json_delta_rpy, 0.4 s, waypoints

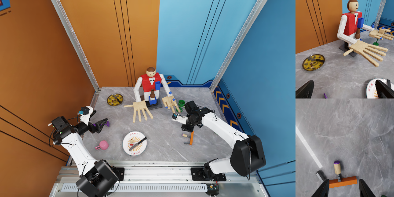R 270 -192 111, 20 14 -97, 90 -43 12, 45. L 249 337 285, 80 -55 -25, -57 -82 0, 94. Camera -123 55 885, 64 1 -77, 0 -100 -1

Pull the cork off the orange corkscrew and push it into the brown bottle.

{"right": {"position": {"x": -11.6, "y": -8.3, "z": -26.9}, "rotation": {"roll": -4.1, "pitch": 7.2, "yaw": 3.2}, "grip": 0.49}, "left": {"position": {"x": 0.2, "y": 0.3, "z": -0.3}}}
